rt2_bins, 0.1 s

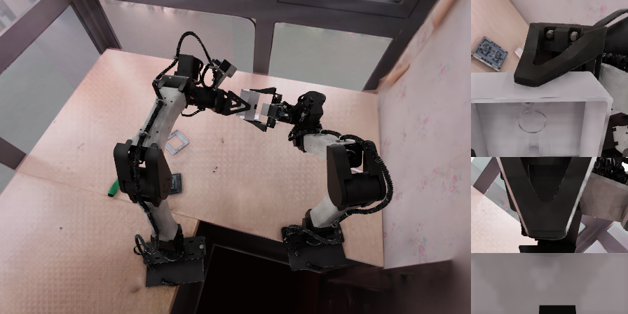R 361 -59 270, 33 94 7, 69 -29 66, 86. L 354 -32 283, -6 -94 -34, -72 -20 66, 94. Camera -142 23 865, 48 -3 -88, -10 -99 -2

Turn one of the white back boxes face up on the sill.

0 128 128 128 128 128 128 133 128 128 128 128 128 128 0
